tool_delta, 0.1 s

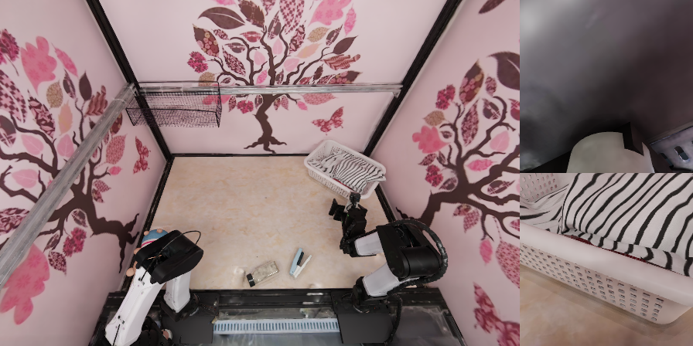R 384 806 488, 22 29 93, 97 2 -24, 93. L -316 867 15, 6 99 10, -83 0 56, 70. Camera 897, 0 77 63, 100 0 0

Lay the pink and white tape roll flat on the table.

R500500500 L500500500500500500460
